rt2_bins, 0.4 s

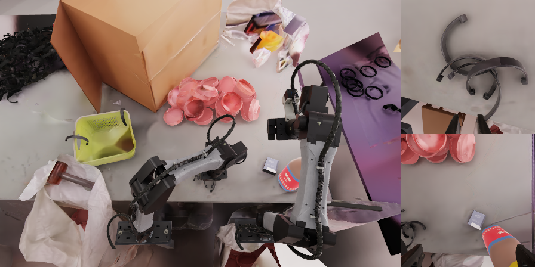R 271 -268 319, 48 2 -88, 3 -100 -1, 93. L 195 -23 85, 6 22 -97, 10 -97 -21, 19. Camera -100 -12 974, 48 2 -88, -1 -100 -2

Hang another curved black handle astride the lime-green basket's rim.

0 128 128 128 128 128 128 0 132 126 107 116 117 136 204
